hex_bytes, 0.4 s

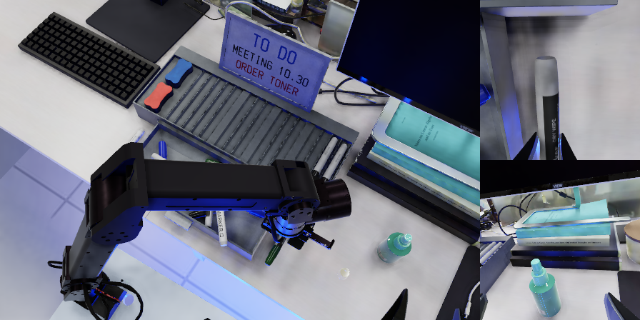R 305 702 79, 30 8 95, 94 17 -31, 88. L 90 804 230, 4 100 6, 85 0 -53, 14. Camera 867, 0 90 43, 100 0 0

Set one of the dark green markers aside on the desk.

8008008008008008000007ED80B9088027FD7F7FFF
